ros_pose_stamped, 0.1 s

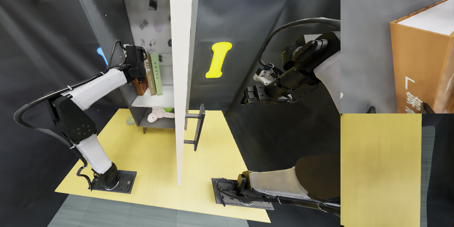R 278 -355 439, 49 0 -87, 1 -100 1, 92. L 486 275 533, 78 61 -15, 61 -79 -3, 38. Camera -98 -32 707, 73 11 -67, 9 -99 -6
right_pose: {position: {x: 0.2778, y: -0.3553, z: 0.4387}, orientation: {x: 0.967, y: 0.008, z: 0.253, w: 0.004}}
right_gripper: {position: 0.0918}
left_pose: {position: {x: 0.4857, y: 0.2745, z: 0.5331}, orientation: {x: -0.720, y: -0.236, z: -0.613, w: 0.224}}
left_gripper: {position: 0.0378}

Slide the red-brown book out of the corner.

right_pose: {position: {x: 0.2778, y: -0.3553, z: 0.4387}, orientation: {x: 0.967, y: 0.008, z: 0.254, w: 0.003}}
left_pose: {position: {x: 0.4873, y: 0.2788, z: 0.5311}, orientation: {x: -0.719, y: -0.242, z: -0.615, w: 0.217}}
left_gripper: {position: 0.0466}
